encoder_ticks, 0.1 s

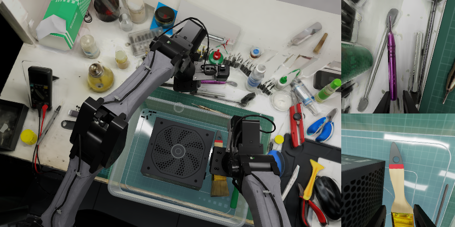R joints 15 93 56 -39 -9 9, 302 -117 41, 18 22 -96, 13 -97 -20, 40. L joints -19 145 129 -58 16 57, 507 4 21, 15 -34 -93, -98 -20 -9, 20. Camera 117 -30 963, 28 8 -96, 27 -96 0
2214,3105,2680,1610,1947,2151,40,1826,3702,3519,1392,2226,2699,20

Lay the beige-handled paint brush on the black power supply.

2218,3122,2673,1642,1956,2158,39,1818,3715,3519,1430,2215,2680,19
